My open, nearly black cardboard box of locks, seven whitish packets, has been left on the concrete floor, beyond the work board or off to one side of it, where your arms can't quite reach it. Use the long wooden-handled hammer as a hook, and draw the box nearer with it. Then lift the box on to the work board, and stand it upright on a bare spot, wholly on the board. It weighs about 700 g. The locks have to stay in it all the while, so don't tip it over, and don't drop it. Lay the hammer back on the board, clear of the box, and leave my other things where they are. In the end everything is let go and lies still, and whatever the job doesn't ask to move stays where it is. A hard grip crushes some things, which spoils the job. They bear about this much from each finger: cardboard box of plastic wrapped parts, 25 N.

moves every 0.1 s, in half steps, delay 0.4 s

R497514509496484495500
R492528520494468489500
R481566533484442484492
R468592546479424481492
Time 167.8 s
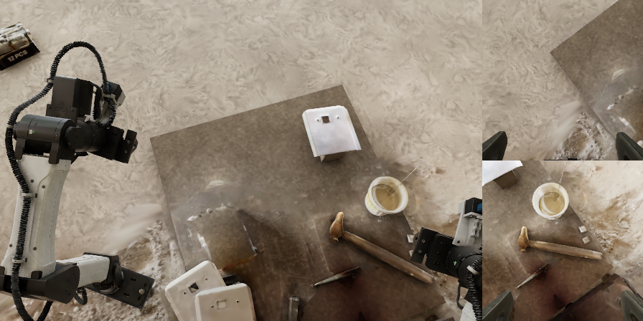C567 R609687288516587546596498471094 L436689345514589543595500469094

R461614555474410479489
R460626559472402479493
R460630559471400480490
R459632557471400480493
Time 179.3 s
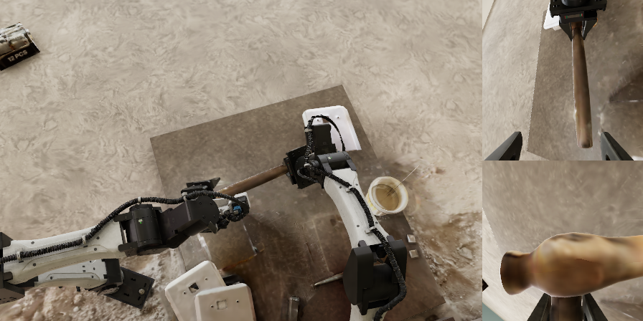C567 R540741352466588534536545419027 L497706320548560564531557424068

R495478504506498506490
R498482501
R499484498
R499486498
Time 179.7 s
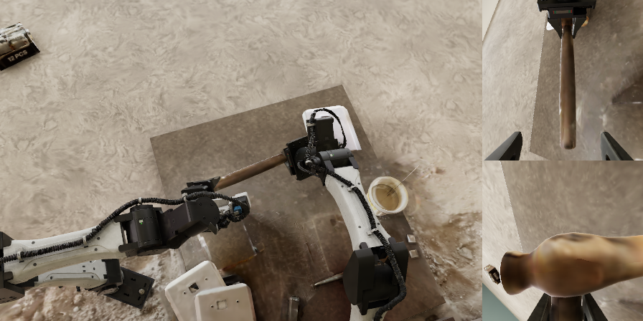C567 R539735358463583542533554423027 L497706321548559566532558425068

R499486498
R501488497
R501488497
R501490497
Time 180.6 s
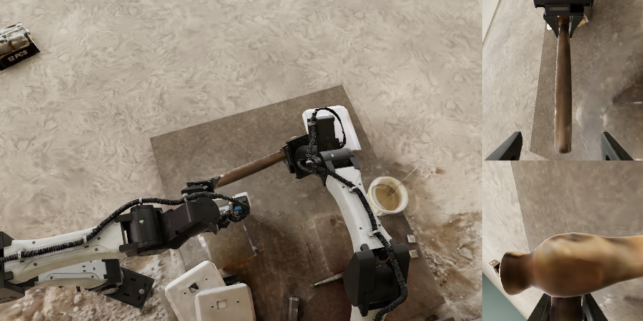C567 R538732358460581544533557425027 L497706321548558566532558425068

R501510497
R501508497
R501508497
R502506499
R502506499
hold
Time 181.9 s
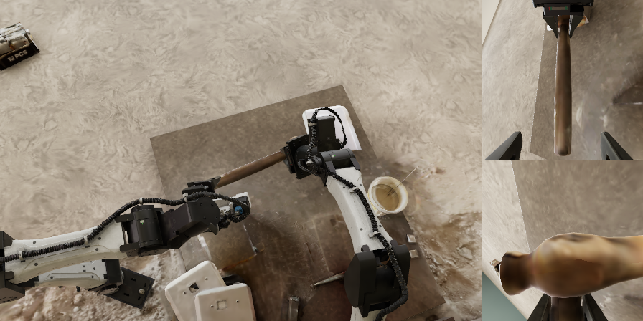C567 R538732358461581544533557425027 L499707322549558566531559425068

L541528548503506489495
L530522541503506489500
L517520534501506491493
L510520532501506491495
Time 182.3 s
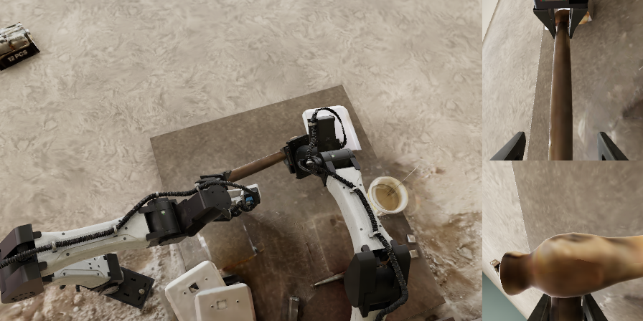C567 R538732358461581544533557425027 L505718332548558566531560426061

L505522528500504494495
L500524521499502496500
L504512513
L506502511498504494500
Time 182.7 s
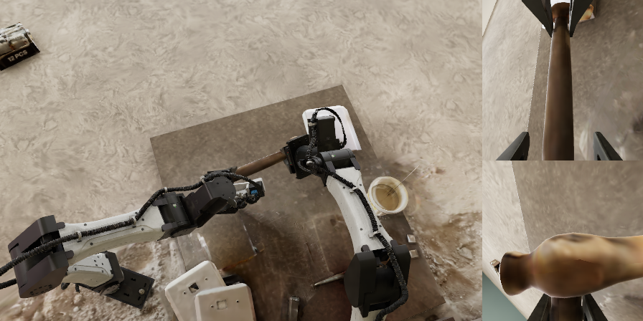C567 R538732358461581544533557425027 L507723337548557566531560426053

L507494508498504494500
L506494506498502494500
L506494504
L506494504
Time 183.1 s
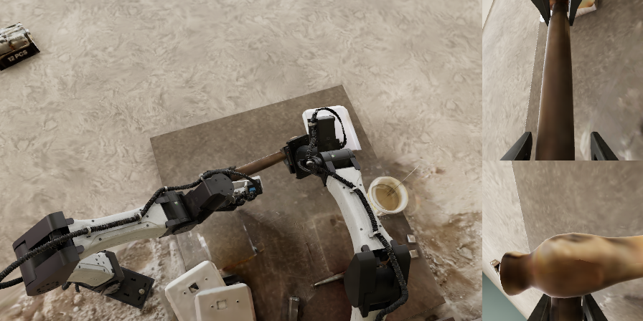C567 R538732358461581544533557425027 L506727339548558566531560426051

L506496504
L506496504
L505496503
L503496501
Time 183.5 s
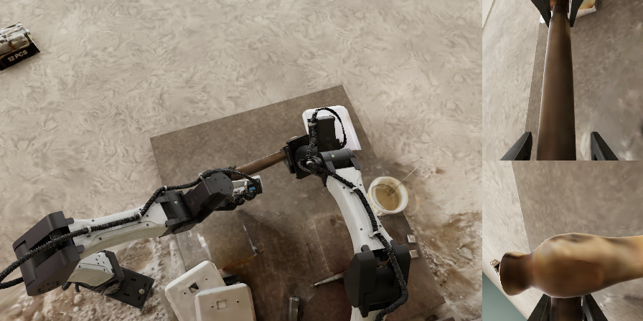C567 R538732358461581544533557425027 L506727339549558566531559425051

L501494502
L501494502
L501494502
L501494502
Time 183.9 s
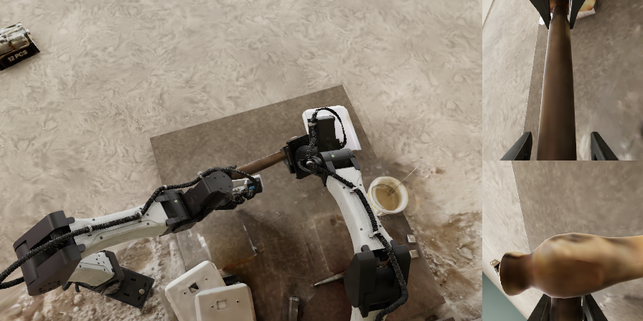C567 R538732358461581544533557425027 L506727340550558565531558425051

L501494502
L503494501
L503494501
L503494501
L501494504502500499483
L500492506502500499483
L500492506502500499460
L499492504502500499466
L501494502500502500470
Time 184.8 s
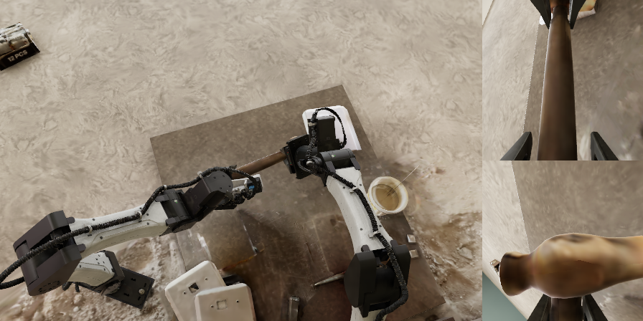C567 R538732358461581544533557425027 L506727340550558565531558425042

L501494502500502500470
R502514493495500497490 L509472508506500492470
R505528488490502495490 L516450512509498482490
R507540481486502494517 L523428518515498474490
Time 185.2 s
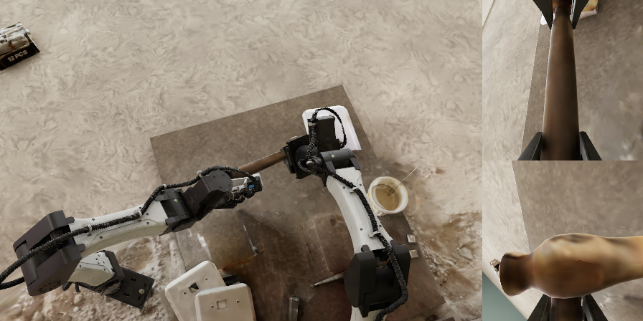C567 R538732358461581544533557425027 L506727340549557565532558425031

R511552475480502492517 L530406522519498467490
R515558468476502491536 L533396523521496462490
R519564460474502490521 L535384524523496459490
R527546447471502488514 L535384524523496459490
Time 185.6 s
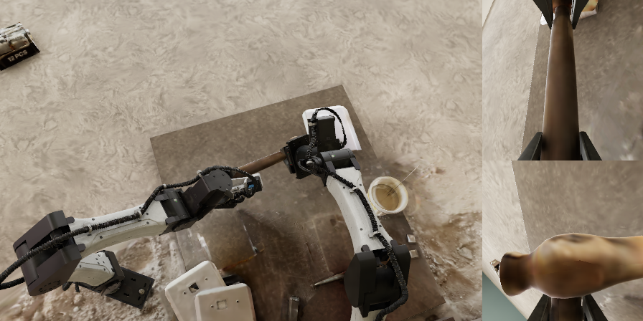C567 R538732358461581544533557425028 L506727340550557565531558425031

R535528432469500489500 L535384524523496459490
R549498417472498486508 L535386524523496459490
R564468406476494483506 L533388525523496459490
R585446391482484470509 L533388525523496459490
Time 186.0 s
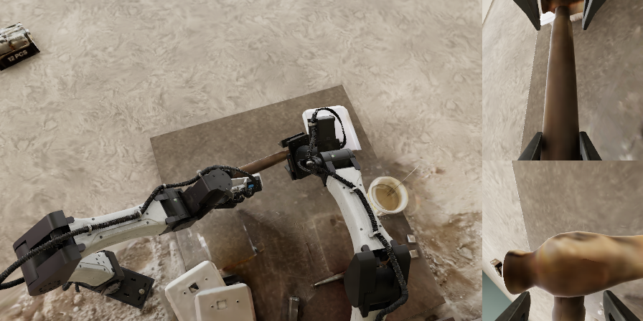C567 R537733357460581543533556424065 L506727340550558565531558424031

R596442381487474458506 L533392523521496460490
R609460360488462443509 L527404519520496464490
R620478344486454429506 L518422515516496470490
R622494343483454426509 L512442511514498477490
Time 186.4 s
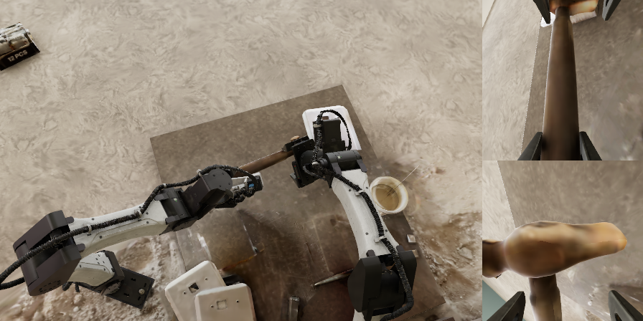C567 R543727350462584538536552423075 L507725341551556565532558425031

R619494353483456428506 L509462508510498484490
R604500372482466438506 L506478506507498489490
R590504387481472447500 L501490504503498495490
R570512410481482460500
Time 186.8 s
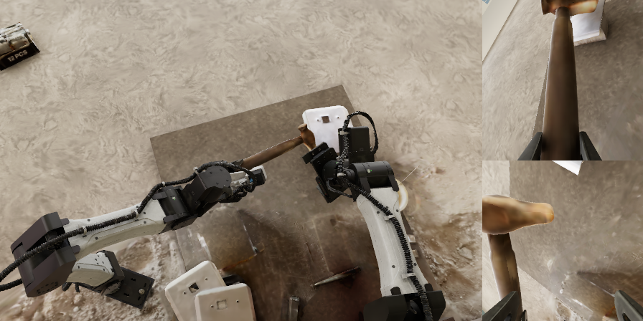C567 R556714334474589538560546435086 L510716343557546569540558429031

R554518426479490469500
R542526440478496476500 L498504501
R534528449479498480500 L498504501
R532528454477500482500 L498504501
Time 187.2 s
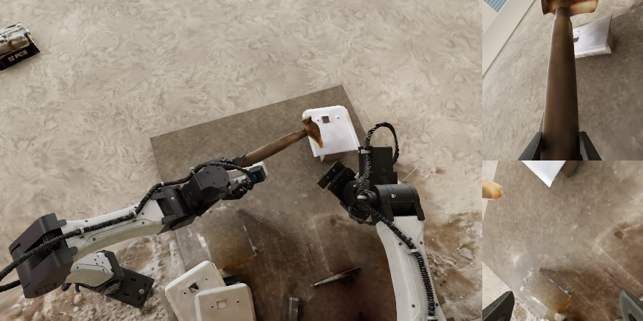C567 R566709322487591539578534447092 L511712343559541570543558430031

R530526455478502484500 L498504501
R528524457481502485500
R528524457481502485500
R525522460481502487500
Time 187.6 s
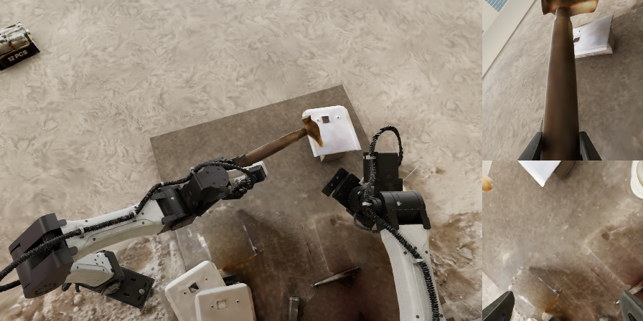C567 R568709320489592538580531449092 L511712344558541570543558431031

R517514469484502490500 L500504500
R510510478489502493500
R504506486493500498500
R500504494
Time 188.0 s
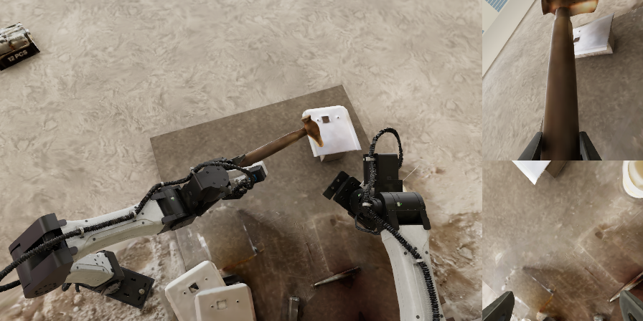C567 R570711318493593535581526447092 L511712344558541570543558431031

hold
hold
hold
hold
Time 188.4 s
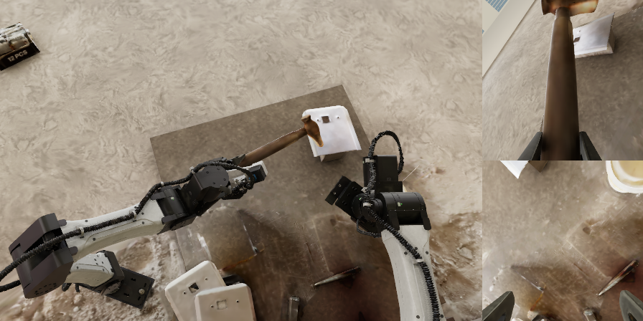C567 R571712315496595530581521446092 L511712344558541570543558431031

L476508510502496506490
L454512519501492508490
L409518538502484512490
L373526549502480518490
L351540554499478523490
L351552552496478527490
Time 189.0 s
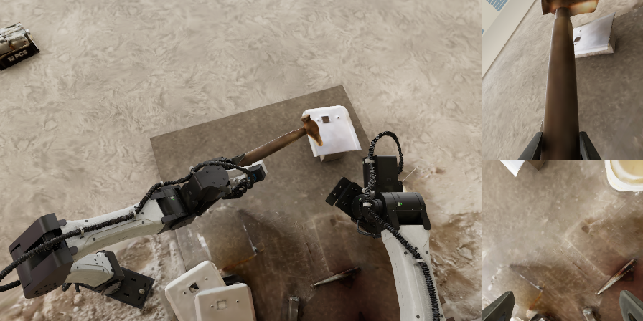C567 R572712314496595530581521446092 L509712345557541572545558432031

L356560548494482527490
L365562543491486526490
L367560545491486524490
L370554546492486521490
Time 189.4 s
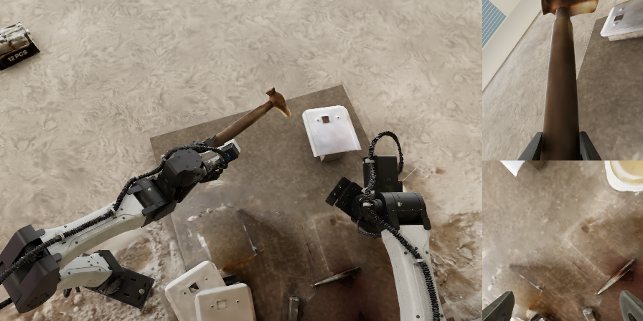C567 R572712314496595530581521446092 L486709359540537584557562446031

L370550548494486521490
L374548553493486519490
L376548559495486518490
L380550566495486516490
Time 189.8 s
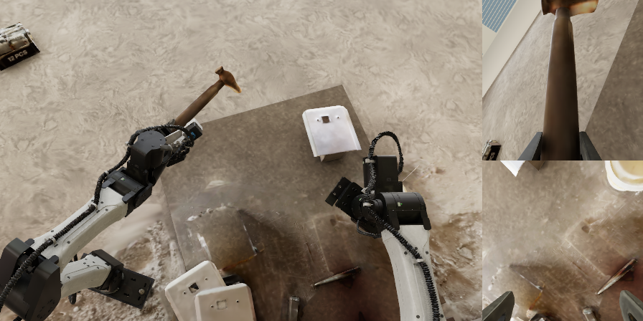C567 R571712314496595530581521446092 L459713370519540590561567457031

L380544570495486516490
L380528576499486515490
L378510583505484515490
L375500588509482516490
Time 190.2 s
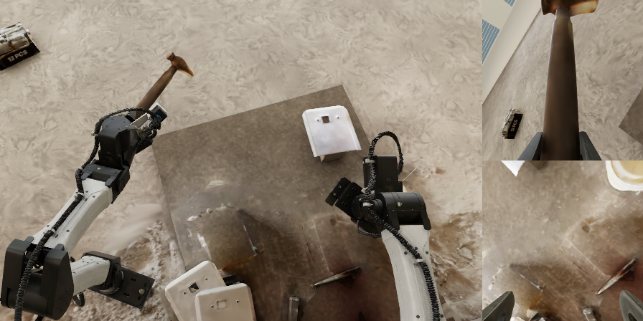C567 R571712314495595530581521446092 L433717379498543590562571468031

L373500589509482516490
L368506586507480517490
L362514582505478515490
L359518579503476516490
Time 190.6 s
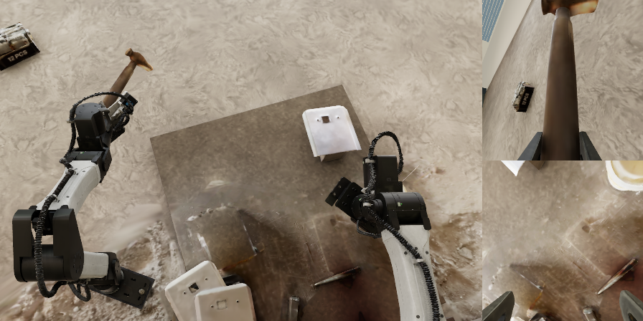C567 R571712314495595530581521446092 L408723389479545587562575476031

L357522577499472517490
L354524576499470517490
L354524574497470518490
L352528570497468516490
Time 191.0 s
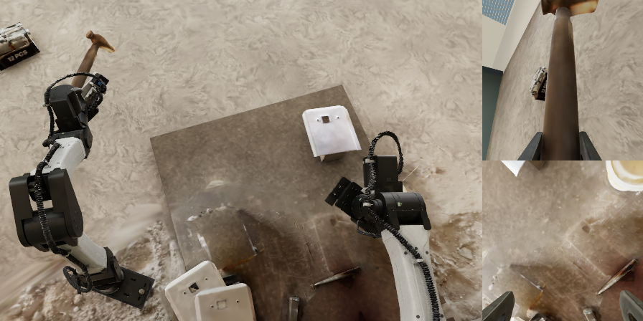C567 R571712315495595530581521446092 L384723402463541584560579488031

L363534563494470514490
L373542555492472513490
L398554543486478509490
L417562537485482505490
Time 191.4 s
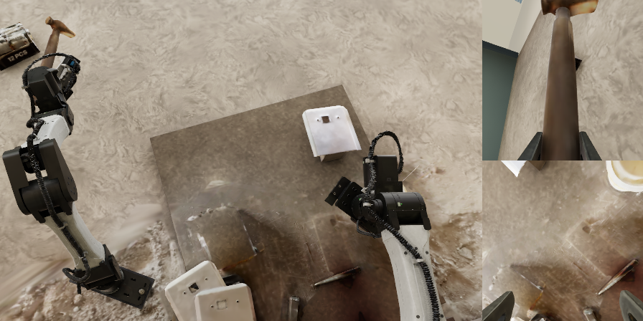C567 R571712315495595530581521446092 L359724415446535576555584501031

L446566528484490503490
L466564524484494501490
L487558512485500499490
L499550509485502499490
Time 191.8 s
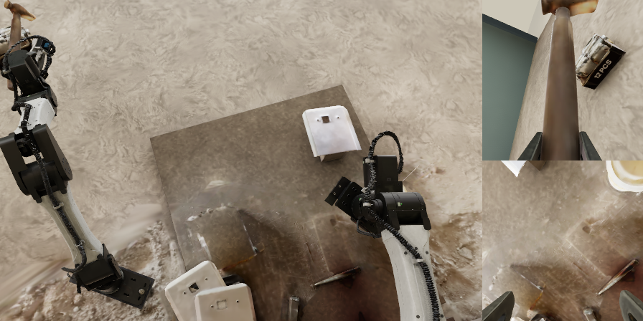C567 R571712315495595530581521446092 L338723424432527568547587512031

L503546503487502498490
L501542504489502497490
L502542506489502497490
L501542504489502497490
